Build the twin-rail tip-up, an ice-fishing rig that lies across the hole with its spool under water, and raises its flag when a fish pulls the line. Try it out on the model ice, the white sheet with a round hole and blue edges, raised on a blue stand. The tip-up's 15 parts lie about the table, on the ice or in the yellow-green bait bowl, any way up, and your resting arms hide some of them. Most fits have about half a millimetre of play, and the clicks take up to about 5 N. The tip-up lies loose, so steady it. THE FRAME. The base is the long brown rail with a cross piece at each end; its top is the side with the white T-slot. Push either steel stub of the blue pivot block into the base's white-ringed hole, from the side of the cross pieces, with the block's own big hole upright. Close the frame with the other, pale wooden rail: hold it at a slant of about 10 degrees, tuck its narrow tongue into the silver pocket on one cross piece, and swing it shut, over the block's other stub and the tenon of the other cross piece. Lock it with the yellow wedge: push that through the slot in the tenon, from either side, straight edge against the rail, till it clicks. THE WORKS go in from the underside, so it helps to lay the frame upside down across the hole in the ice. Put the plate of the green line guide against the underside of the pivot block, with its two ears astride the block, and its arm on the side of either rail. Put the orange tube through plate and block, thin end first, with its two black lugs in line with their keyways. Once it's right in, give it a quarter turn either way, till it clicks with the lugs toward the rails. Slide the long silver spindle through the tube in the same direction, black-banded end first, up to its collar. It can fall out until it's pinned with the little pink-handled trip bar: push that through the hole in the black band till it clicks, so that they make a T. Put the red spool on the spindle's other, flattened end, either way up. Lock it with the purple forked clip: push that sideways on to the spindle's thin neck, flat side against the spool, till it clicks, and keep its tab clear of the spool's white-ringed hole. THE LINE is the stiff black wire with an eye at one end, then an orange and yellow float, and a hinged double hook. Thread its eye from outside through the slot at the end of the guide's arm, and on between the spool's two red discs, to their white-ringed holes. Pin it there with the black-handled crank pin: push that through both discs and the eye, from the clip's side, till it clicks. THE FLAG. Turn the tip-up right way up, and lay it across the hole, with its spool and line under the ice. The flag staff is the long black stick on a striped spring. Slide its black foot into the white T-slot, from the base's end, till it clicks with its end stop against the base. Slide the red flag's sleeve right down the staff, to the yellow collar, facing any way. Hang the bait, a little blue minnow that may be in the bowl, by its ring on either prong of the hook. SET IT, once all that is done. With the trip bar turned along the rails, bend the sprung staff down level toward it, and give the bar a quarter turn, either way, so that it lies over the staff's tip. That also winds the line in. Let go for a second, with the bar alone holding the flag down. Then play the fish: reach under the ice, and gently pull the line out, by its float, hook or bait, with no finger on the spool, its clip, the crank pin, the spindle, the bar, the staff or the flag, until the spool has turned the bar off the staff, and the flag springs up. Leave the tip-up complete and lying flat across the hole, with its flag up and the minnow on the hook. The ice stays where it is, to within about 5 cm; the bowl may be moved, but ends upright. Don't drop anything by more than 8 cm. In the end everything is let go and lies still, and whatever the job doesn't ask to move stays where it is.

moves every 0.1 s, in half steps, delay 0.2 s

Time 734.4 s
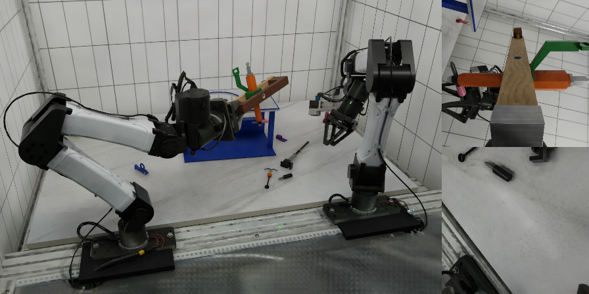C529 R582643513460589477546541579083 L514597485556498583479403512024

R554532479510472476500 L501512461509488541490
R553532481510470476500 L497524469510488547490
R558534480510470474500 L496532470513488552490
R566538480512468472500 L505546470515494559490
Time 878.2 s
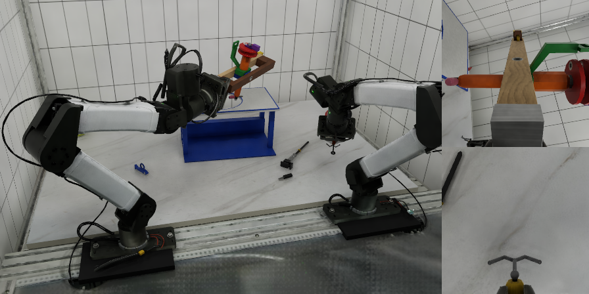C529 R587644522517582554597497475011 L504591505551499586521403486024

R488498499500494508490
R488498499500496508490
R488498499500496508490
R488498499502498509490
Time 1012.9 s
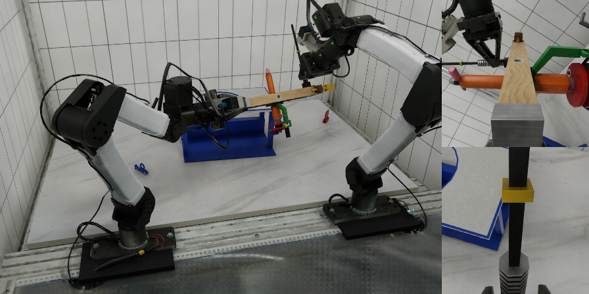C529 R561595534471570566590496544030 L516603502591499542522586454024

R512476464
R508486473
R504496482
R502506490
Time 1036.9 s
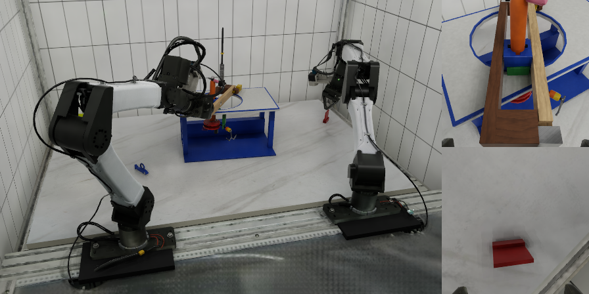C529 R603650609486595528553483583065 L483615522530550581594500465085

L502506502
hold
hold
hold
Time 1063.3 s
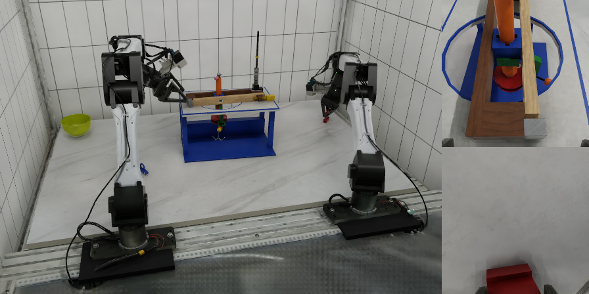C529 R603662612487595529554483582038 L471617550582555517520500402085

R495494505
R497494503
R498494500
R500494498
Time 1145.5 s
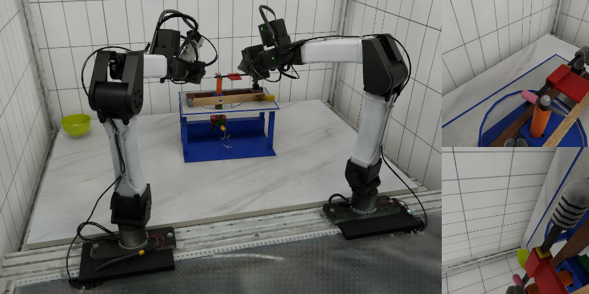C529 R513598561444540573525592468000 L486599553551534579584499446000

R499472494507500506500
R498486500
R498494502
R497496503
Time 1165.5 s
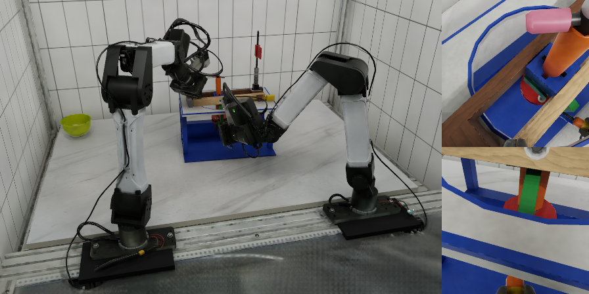C529 R502641540462533587590492542013 L483618551537574557584500446000

R500506500 L500510502
R498506500 L500510502
R500508498 L502510502
R500510498500504500508 L500510502
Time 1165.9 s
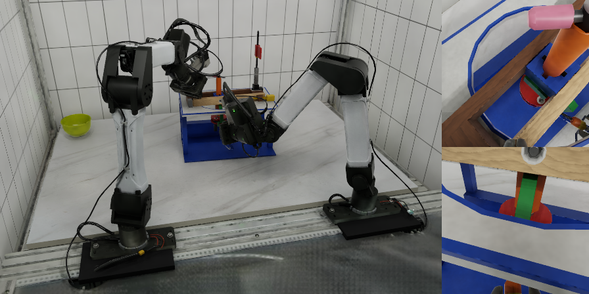C529 R502641540463532587591493541018 L483618551537574557584500446000

R500510498500504500508 L500510502
R500510498500504500505 L500510502
R502510498 L500510502
R502512498 L500510502
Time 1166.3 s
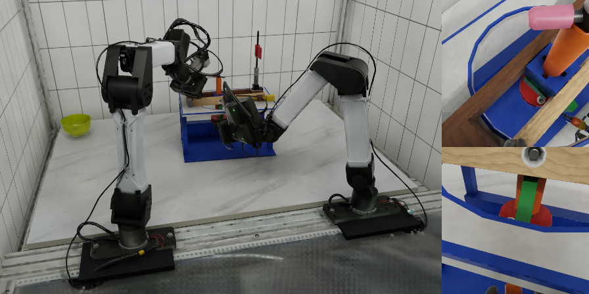C529 R502640540463532587591493541025 L483618551537574557584500446000

R500512498 L500510502
R501512496 L500510502
R501514496 L502510502
R502512490 L502500500
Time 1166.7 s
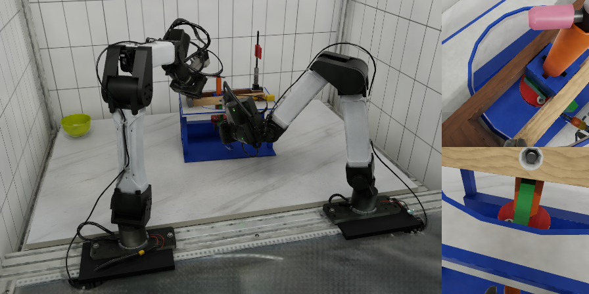C529 R502640541463531588591493541025 L483618551537574557584500446000

R503510486 L502490500
R508508475 L502480500
R513504468 L502472502
R522500456 L498460498
R529498451497504495500 L494454490
R535500442495504493515 L485448476500500498520
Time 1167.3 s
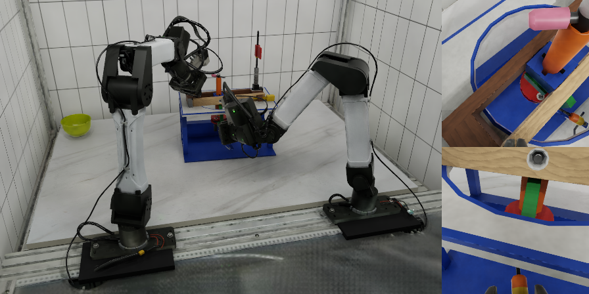C529 R502638537462530588591494541025 L483615550536575556584500446000

R541502437496506491515 L477436466502500498520
R537512455496506491508 L481438473505500497514
R535518461496506489520 L484426472509502496531
R534522467496508489520 L488428473509504496531
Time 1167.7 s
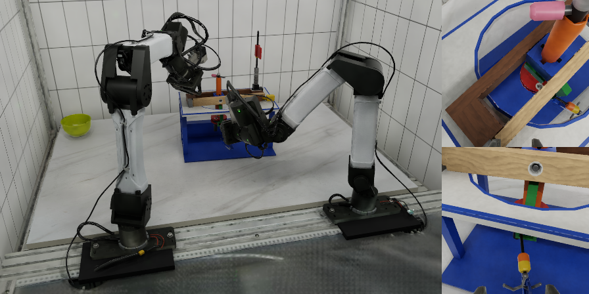C529 R504634529461529587591496542040 L480613547534577554585499447019

R533520462497506487511 L488434471507504495515
R530514466496506489500 L490438473507504495500
R529518480498506489500 L496448481507504495500
R528520484498506489510 L497452485507504495520
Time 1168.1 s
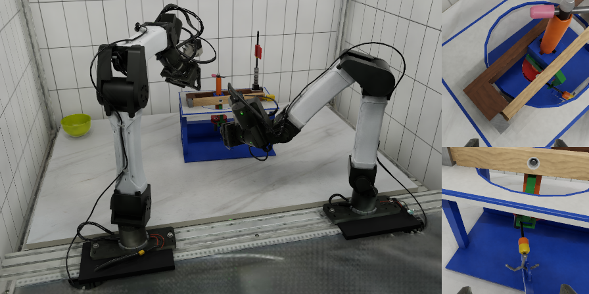C529 R506632523461530587591496542060 L477606542534577554585500447049

R526524485498504489510 L497454487507502495520
R524522483498504489506 L497452487507502495511
R522518482498504489500 L497450487510502494500
R522518482498504489500 L497448487510502494500
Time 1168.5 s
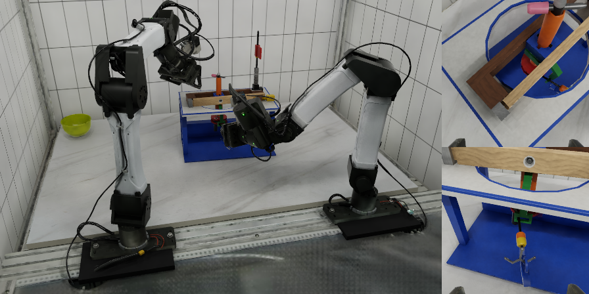C529 R508632521462530587591496541069 L476604540533578553585500447069

R522518482498504489500 L497450487510504494500
R522516486500504492500 L498452489510504494500
R518518492500504492500 L501458494510504494500
R517520496500504490500 L503462497509502496500
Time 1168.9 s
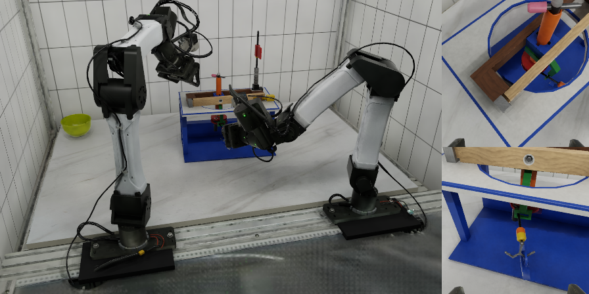C529 R509631519462531587591496541070 L475601539534577554585500447069

R517522496500502490500 L505464497509502496500
R517522496498502489500 L504464499509502496500
R515522495498502489500 L504464499510502494500
R515520495500502490500 L504464499510502494500
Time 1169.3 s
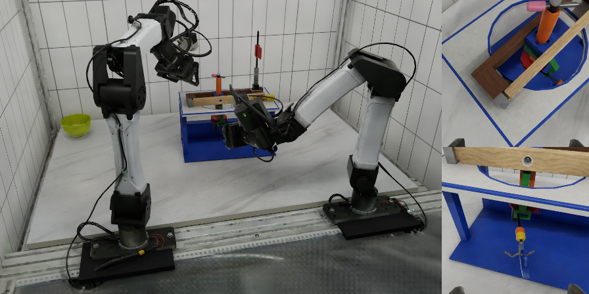C529 R509632519463531588591496540070 L474601538534578553585499447069

R513518495500502492500 L504464501510502494500
R513518495500502492500 L504464501510502494500
R513518495500502492500 L504464501510502494500
R513518495500502492500 L504464501510502494500
R513518495500502492500 L504464501510502494500
R513516497500502492500 L504468499509502496500
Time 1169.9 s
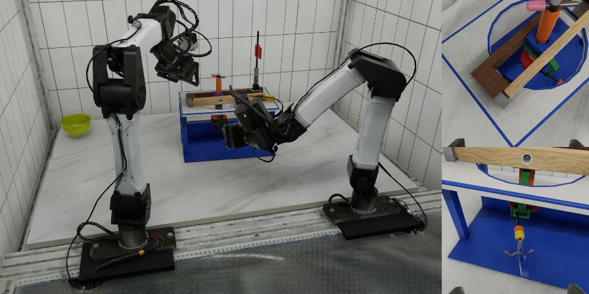C529 R509632519463531588591496540070 L474601538534577553585499447069

R511512498499502494500 L504478499507502497500
R506506499 L502488498
R504504501 L502496502
hold
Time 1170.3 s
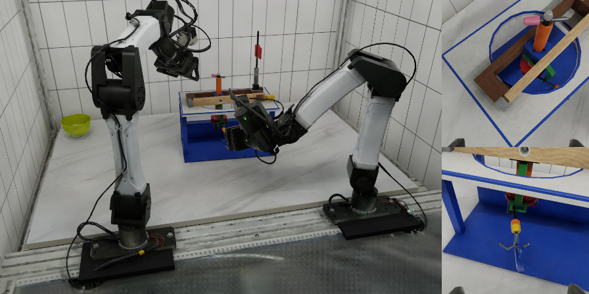C529 R511634518464532588591493540070 L475597538536575556584500446069

hold
hold
hold
hold
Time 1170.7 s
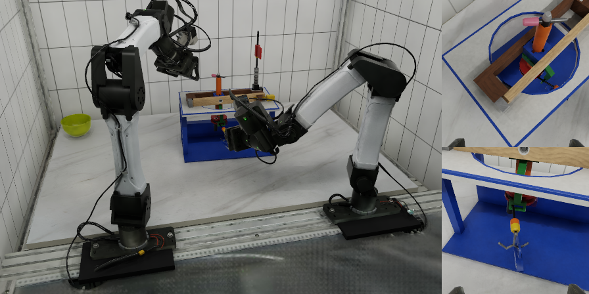C529 R511634518464532588591493540070 L475597538536575556584500446069

hold
hold
hold
hold
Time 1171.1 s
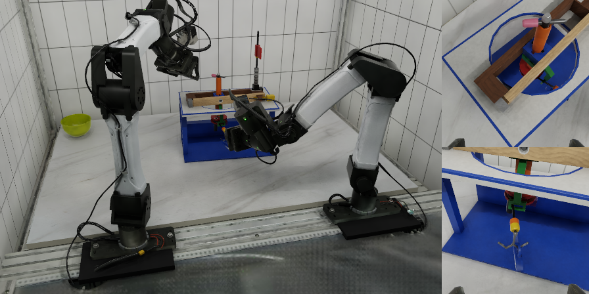C529 R511634518465532588591492540070 L475597538536574556584500446069

hold
hold
hold
hold
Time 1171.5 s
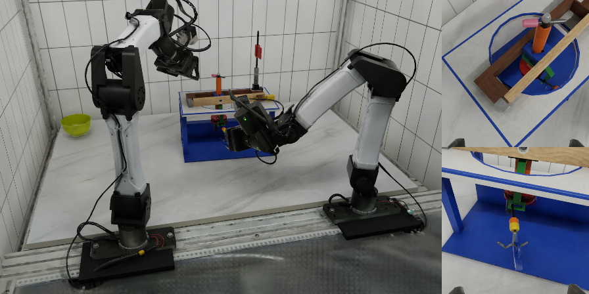C529 R511634518465532588592492540070 L475597538536574556584500446069

done
